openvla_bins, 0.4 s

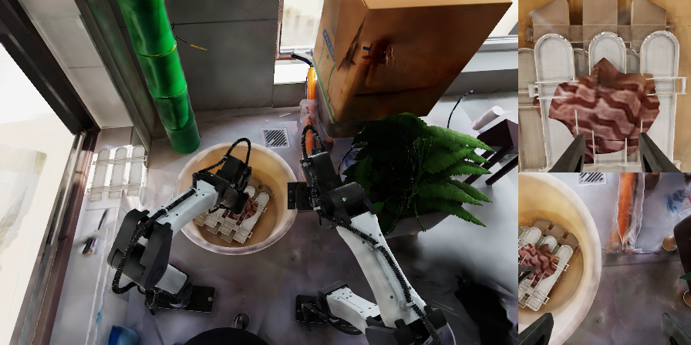R 138 56 797, -3 -2 100, 100 -1 3, 94. L -71 101 974, 19 27 94, 88 38 -28, 46. Camera 961, 1 -54 -84

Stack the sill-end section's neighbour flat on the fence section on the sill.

128 128 128 128 128 128 254 130 130 129 128 128 128 124
